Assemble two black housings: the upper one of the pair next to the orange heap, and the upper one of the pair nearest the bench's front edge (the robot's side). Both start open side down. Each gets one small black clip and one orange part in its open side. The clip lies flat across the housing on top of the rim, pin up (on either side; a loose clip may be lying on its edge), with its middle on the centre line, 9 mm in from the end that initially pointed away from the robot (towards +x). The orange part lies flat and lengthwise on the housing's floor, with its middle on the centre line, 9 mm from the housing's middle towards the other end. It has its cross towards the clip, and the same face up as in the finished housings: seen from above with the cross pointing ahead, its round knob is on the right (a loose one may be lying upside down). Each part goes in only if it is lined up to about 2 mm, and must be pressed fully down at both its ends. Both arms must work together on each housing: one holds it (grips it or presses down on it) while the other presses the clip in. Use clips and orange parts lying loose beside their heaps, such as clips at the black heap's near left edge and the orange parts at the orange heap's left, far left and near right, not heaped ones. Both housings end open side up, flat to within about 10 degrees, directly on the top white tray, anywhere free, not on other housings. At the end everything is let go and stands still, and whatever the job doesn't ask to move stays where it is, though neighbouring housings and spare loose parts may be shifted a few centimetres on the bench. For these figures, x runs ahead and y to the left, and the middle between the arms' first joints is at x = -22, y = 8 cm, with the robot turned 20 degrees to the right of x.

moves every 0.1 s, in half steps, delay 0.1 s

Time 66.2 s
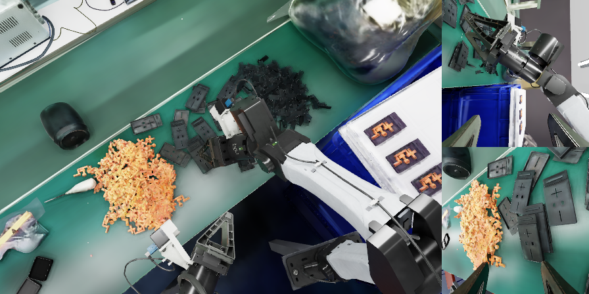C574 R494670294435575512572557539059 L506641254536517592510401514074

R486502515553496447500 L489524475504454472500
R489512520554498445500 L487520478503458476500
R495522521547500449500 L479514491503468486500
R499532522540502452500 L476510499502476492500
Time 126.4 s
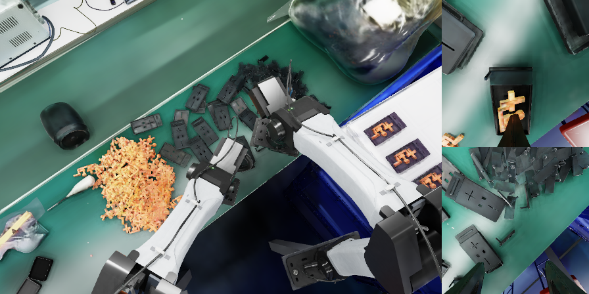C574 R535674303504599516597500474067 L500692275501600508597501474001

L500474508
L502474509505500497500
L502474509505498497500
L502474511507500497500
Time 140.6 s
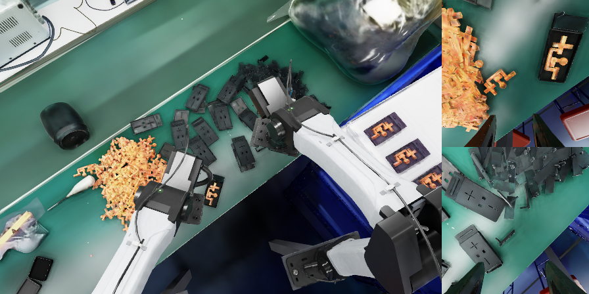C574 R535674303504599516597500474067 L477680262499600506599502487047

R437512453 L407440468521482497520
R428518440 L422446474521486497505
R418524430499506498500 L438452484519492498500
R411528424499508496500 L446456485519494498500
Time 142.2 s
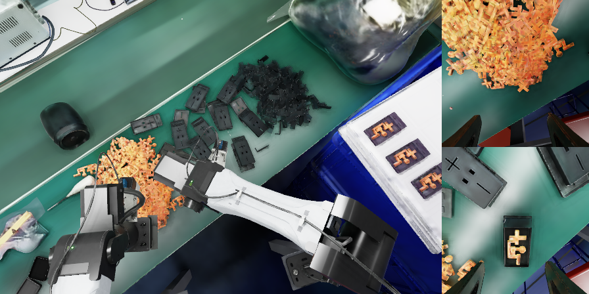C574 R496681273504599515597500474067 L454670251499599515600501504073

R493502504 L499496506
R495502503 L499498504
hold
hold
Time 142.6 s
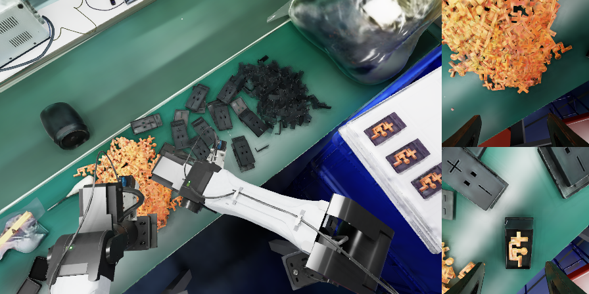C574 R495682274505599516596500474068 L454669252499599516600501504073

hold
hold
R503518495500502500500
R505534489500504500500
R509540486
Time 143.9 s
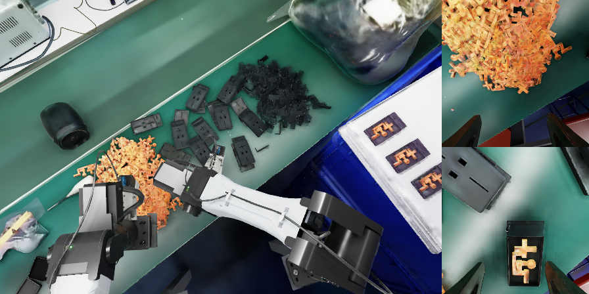C574 R494690274503598517596502472068 L454669252499599516600501504073

R523530497496502493500
R524524495496502493500
R521518497
R519514496
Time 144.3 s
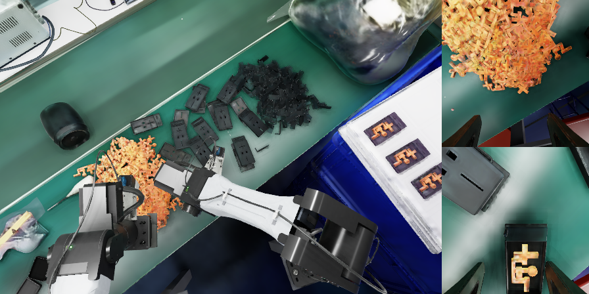C574 R494692273504598517596501472068 L454669252499599516600501504073

R519512496
R519512496
R517510498
R511508498
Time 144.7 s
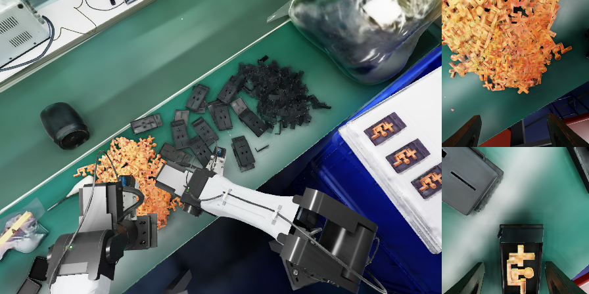C574 R495693273505599516596500472068 L454669252499599516600501504073

R508506500
R508506500
R508506500
R508506500
R508506500
R508506500
R508506500
R509506498
R508506500
R508506500
R508506500498500500465
R508506500498500500465
R511504496499500498482
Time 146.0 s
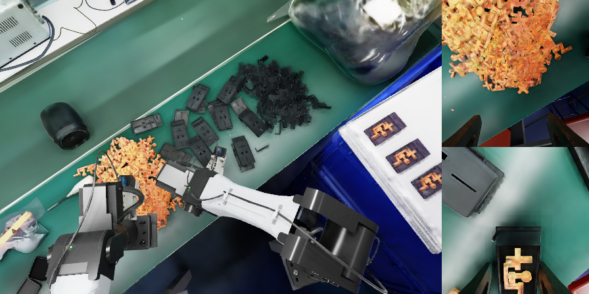C574 R495693273504599517596501472045 L454669252499599516600501504073

R510504494499500498492
R510504494499500498492
R510504494499498498492
R510504494
R512506494
R510504494
R510504494
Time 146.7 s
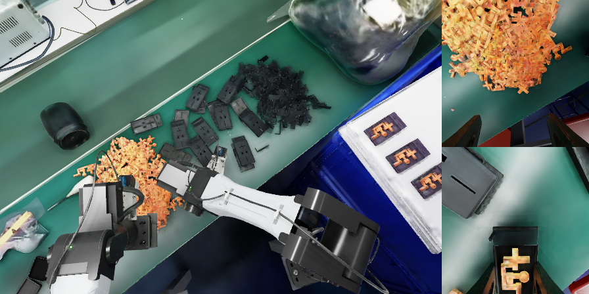C574 R495693274504598517596501472040 L454669252499599516600501504073

R510506494
R510506494
R510504494
R510506494
R510506494
R510506494
R510504494
R510506494
R510506494
R510500494
R510496494
R509490496
R507484496
R507458497
R500432498
R507394512505502503490
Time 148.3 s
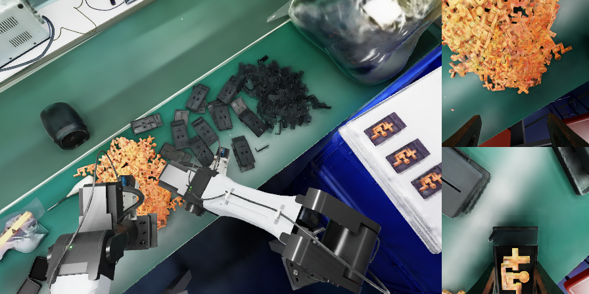C574 R499692272509599514596495471040 L454669252499599516600501504073

R506358528514506511490
R527344543522510513490
R548348550526512512490
R564356552527514508490
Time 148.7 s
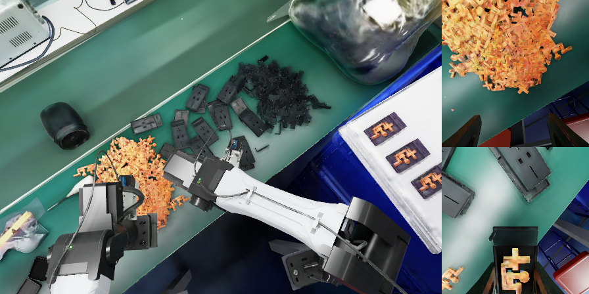C574 R507676274513598515594492467040 L454669252499599516600501504073

R570358553528514504490
R570358553530512505490
R574358552530510505490
R581362551530510503490
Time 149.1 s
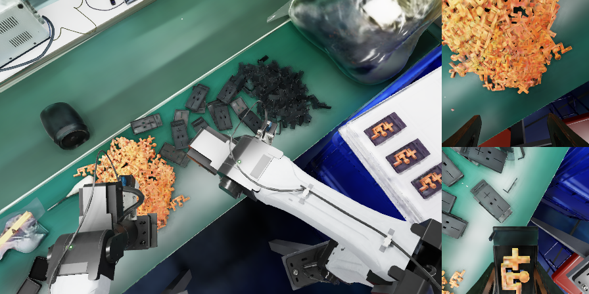C574 R521658280518596521590493456040 L454669252499599516600501504073

R587366551529512500490
R603388552524514501490
R615410555522514501490
R628436552516514502490
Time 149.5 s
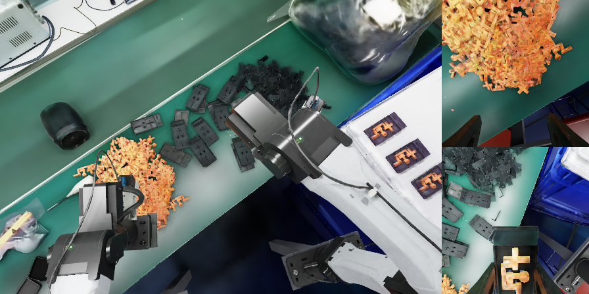C574 R538642288522594528583497445040 L454669252499599516600501504073

R630454549512512501490
R631466547508512502490
R627476546506508501490
R622484542501508502490
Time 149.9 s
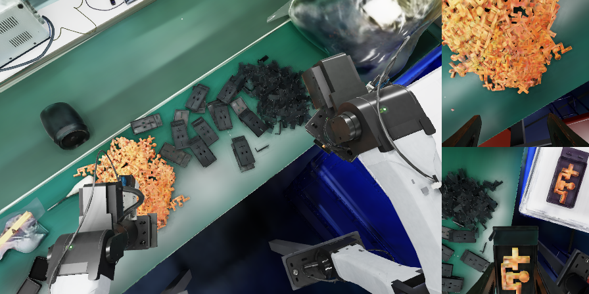C574 R563638297528592527572498431040 L454669252499599516600501504073

R619486544501506504490
R616486549501506504490
R616482558503506505490
R614480559505506505490
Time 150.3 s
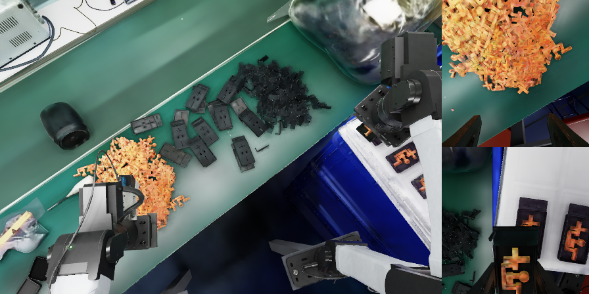C574 R587639303531593520562496421040 L454669252499599516600501504073

R614482559505508505490
R597494553501506513490
R579504549499504520490
R554508541499502524490
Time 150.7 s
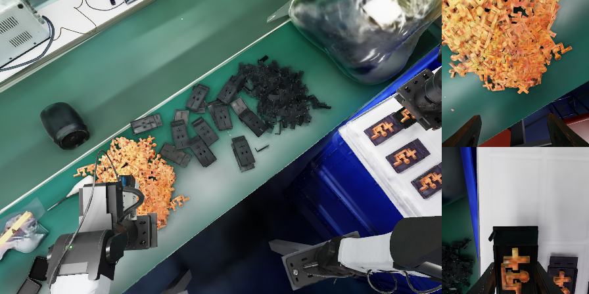C574 R608642310529595513553495415040 L454669252499599516600501504073

R537508535499500524490
R523500534502498519490
R519498531504498517490
R509488525506496512490
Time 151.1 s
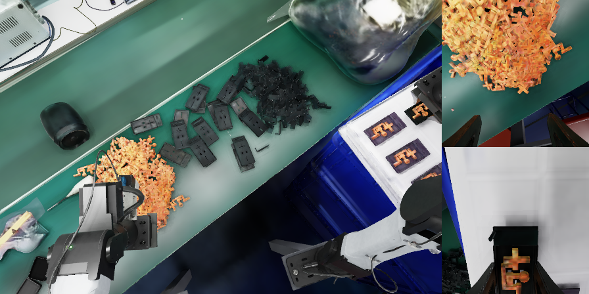C574 R617647314518598505549495413040 L454669252499599516600501504073

R501482521509496506490
R494476519510496502490
R492474517510496502490
R493476515510496502490
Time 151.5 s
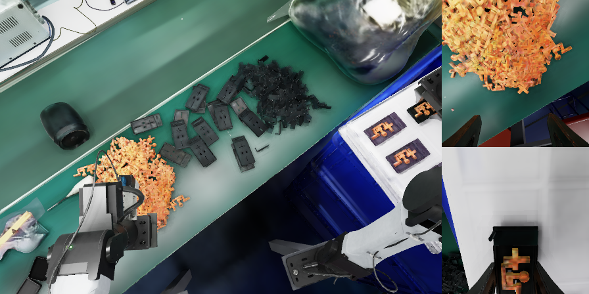C574 R618648315516599504549496413040 L454669252499599516600501504073

R493478515510496502490
R493482511508496502490
R494486507
R497492503
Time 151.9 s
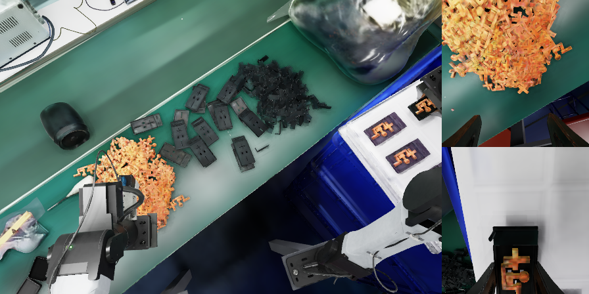C574 R618646316514599507550499413040 L454669252499599516600501504073

R498494501
R500494500
R500496500
hold
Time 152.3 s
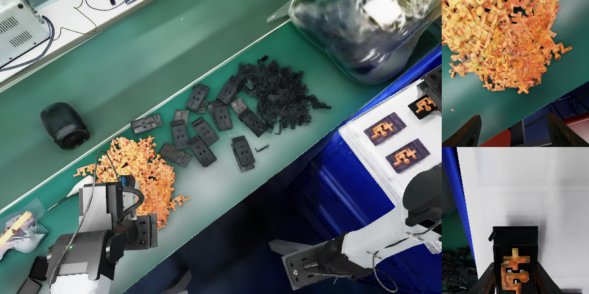C574 R618646316514599508550500414040 L454669252499599516600501504073

hold
R500504498
R500512498
R500518498
R497524495
R496518493
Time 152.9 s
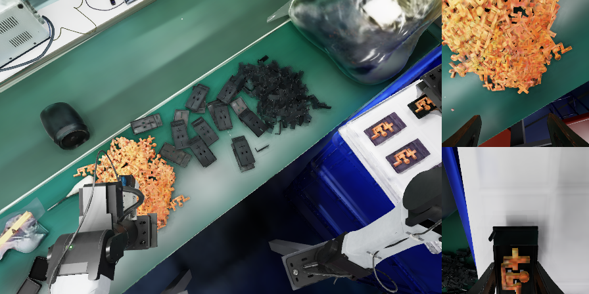C574 R618647317514599508551500414040 L454669252499599516600501504073

R496516493
R497514493
R498514491
R496508491
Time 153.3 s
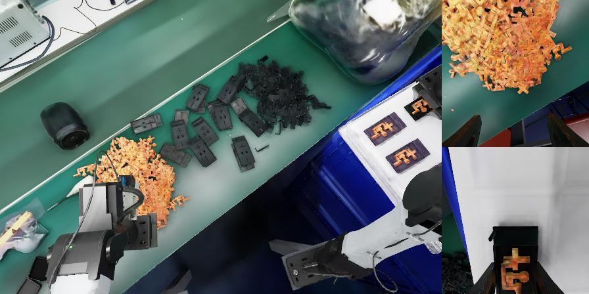C574 R618650317514599508551500414040 L454669252499599516600501504073

R496506491
R496506491
R496506491
R496506493
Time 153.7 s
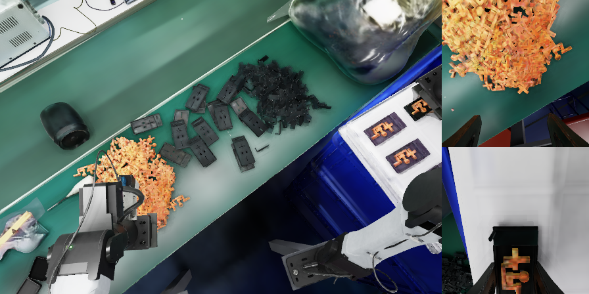C574 R618650317514599509551500414040 L454669252499599516600501504073

R497506493
R499506496
R499504498
R499506498
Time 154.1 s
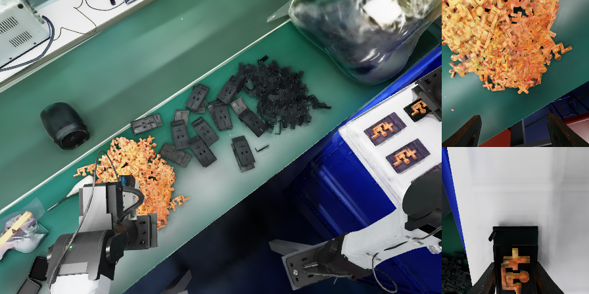C574 R618650316514599509551500414040 L454669252499599516600501504073

R499504498
R499504498
R500506498
R500504498
R498504500
R498504500
R500504500
R500504498
R498500500
R498494500500500500490
R500494500500500498515
R500494500502500499515
R500494500502500499510
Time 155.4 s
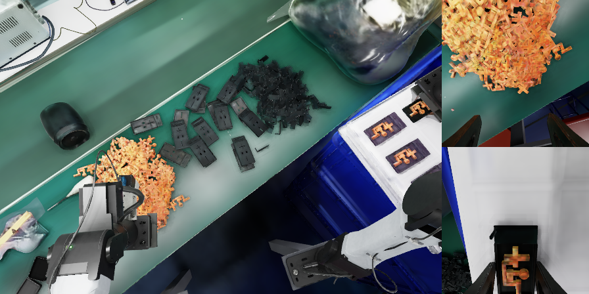C574 R617650316514599509551501414049 L454669252499599516600501504073

R500494498
R500496498
R500496498
R500490500
R500484500
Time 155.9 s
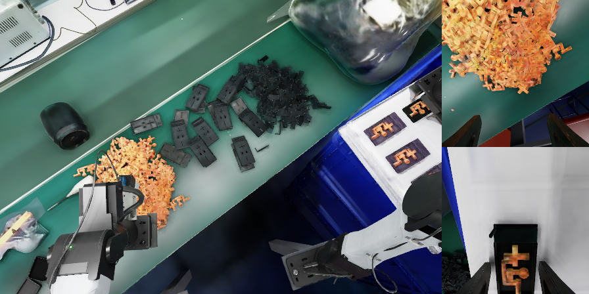C574 R617650316514599509551501414054 L454669252499599516600501504073

R501466502507502489500
R505446505513502480500
R492422506522496466500
R479404503529490455500
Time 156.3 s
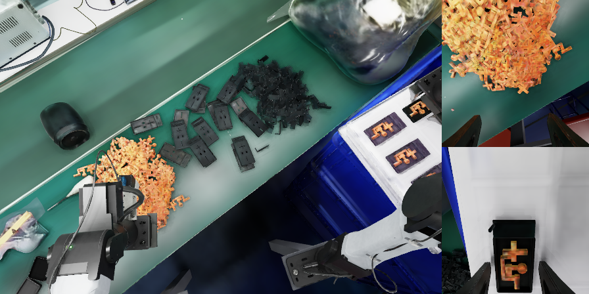C574 R617648316517598510551500414054 L454669252499599516600501504073

R431424494522472468500
R396454486510460484500
R374484485501448496505
R367494490500444500505
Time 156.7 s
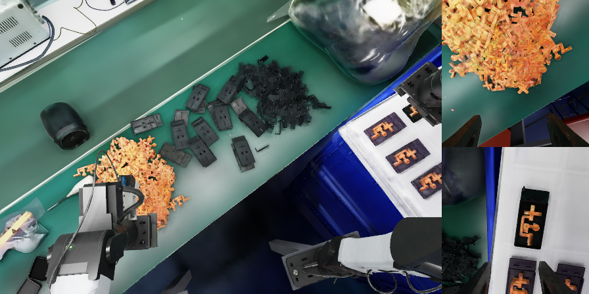C574 R602639313525594523565501424055 L454669252499599516600501504073

R361494490501440504500
R356490491503440507500
R353492489500438508500
R351494486500440510500
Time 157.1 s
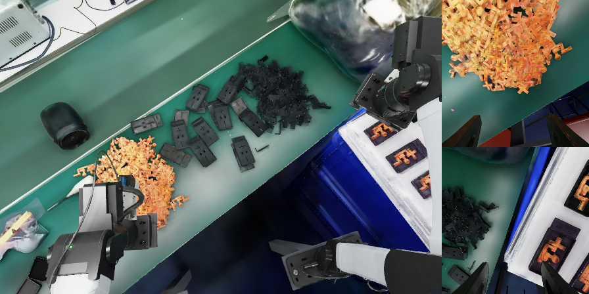C574 R579640311516595527586500449058 L454669252499599516600501504073

R349500486498440510500
R352502484497440512500
R360526484497444512500
R368550484497448512500
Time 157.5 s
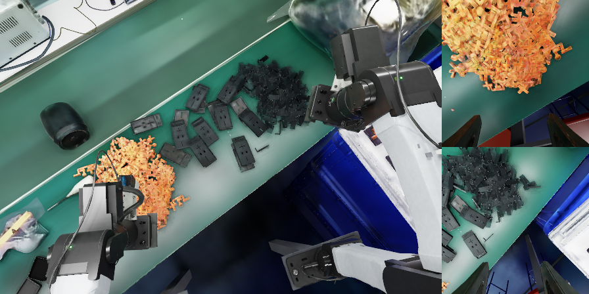C574 R555641307502596527598504480058 L454669252499599516600501504073

R384580488498454510500
R396596490498458510500
R406610489496462507500
R408616489494462507500
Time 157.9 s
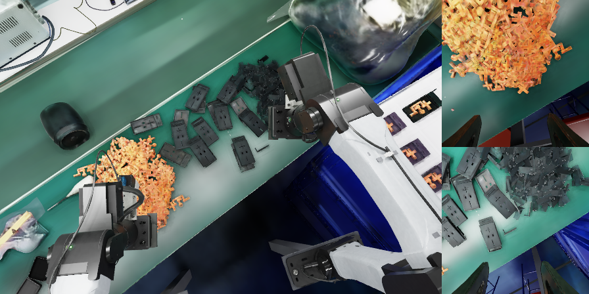C574 R536655305491596526600508505058 L454669252499599516600501504073

R419606487493466504500
R427592489495470505500
R438572494497474505500
R444562495497478503500
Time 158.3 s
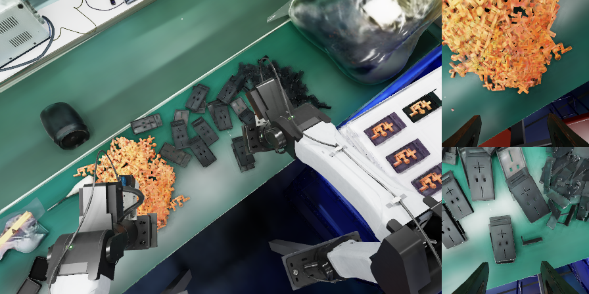C574 R524673303485597521597511521058 L454669252499599516600501504073

R462538497497484503500
R475518500499490504500
R485502505501494504500
R486500507
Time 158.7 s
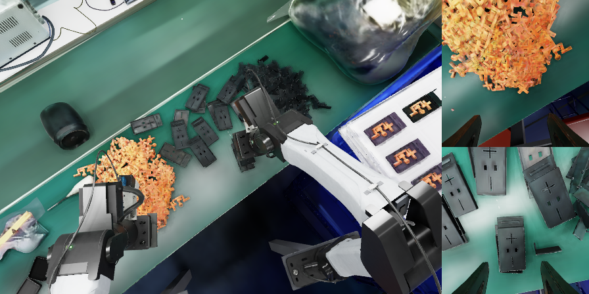C574 R520679301483597518596512527058 L454669252499599516600501504073

R486500507
R486500507
R488500506
R490500506
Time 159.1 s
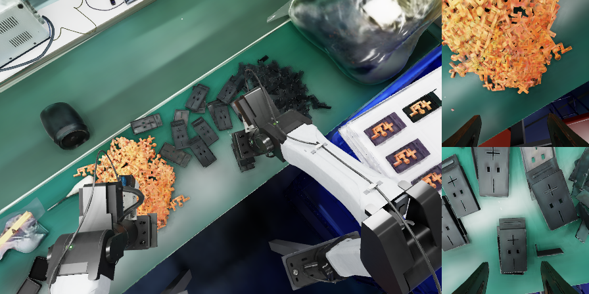C574 R520680302482597518595512528058 L454669252499599516600501504073

R492498506
R494494507
R494492507
R494492507
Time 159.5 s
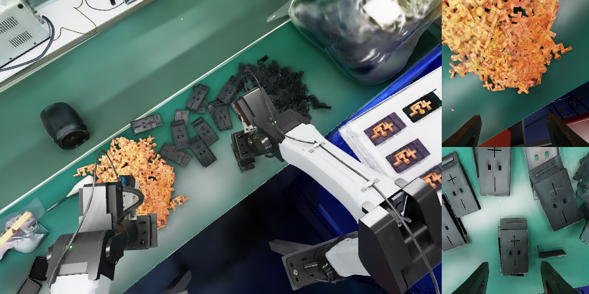C574 R519680302482597517595513529058 L454669252499599516600501504073

R494492507
R496492507
R499496504
R500498502
hold
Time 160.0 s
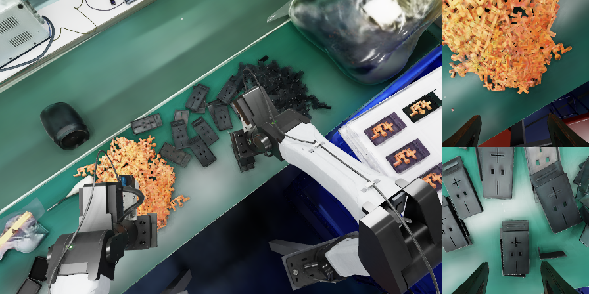C574 R519680302481596518595513529058 L454669252499599516600501504073

hold
R497518505504500501500
R494532509506500501500
R500542498
R512554482495500495500
R514554483495500495500
